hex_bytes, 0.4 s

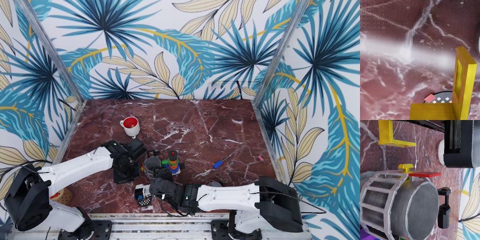R -87 736 294, -47 53 70, -12 -83 55, 57. L -205 793 289, 1 100 -2, 97 0 25, 4. Camera 883, 1 78 62, 100 -1 0

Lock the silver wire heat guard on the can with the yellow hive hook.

8008008007F47EF7F26348017F6802800800800FFF
